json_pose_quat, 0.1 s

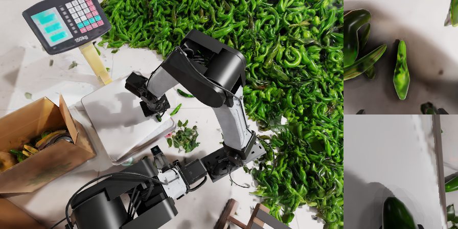R 306 -98 113, 15 -2 -99, -7 -100 1, 26. L 70 -27 78, 33 3 -94, 4 -100 -2, 63. Camera -1 -19 830, 34 -17 -93, -46 -89 -1
{"right": {"position": [0.306, -0.098, 0.113], "rotation": [0.007, 0.996, -0.037, 0.078], "gripper": 0.026}, "left": {"position": [0.070, -0.027, 0.078], "rotation": [0.011, -0.985, -0.017, -0.169], "gripper": 0.063}}

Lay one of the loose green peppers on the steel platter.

{"right": {"position": [0.306, -0.098, 0.114], "gripper": 0.025}, "left": {"rotation": [0.011, -0.985, -0.018, -0.170], "gripper": 0.064}}
